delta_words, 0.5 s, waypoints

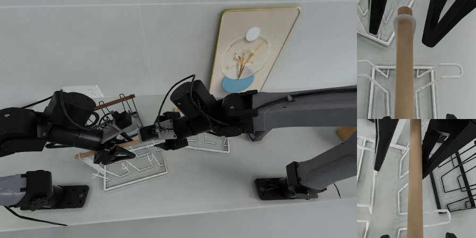R -69 384 215, -78 62 8, -26 -44 86, 48. L -145 405 185, 71 70 8, 26 -15 -95, 48. Camera 568, 0 81 59, 100 0 0

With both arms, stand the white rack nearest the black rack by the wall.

R left 1 down 14 away 5 tipnear 1 tipright 1 open 1 L up 2 away 7 tipaway 2 ccw 1 open 1
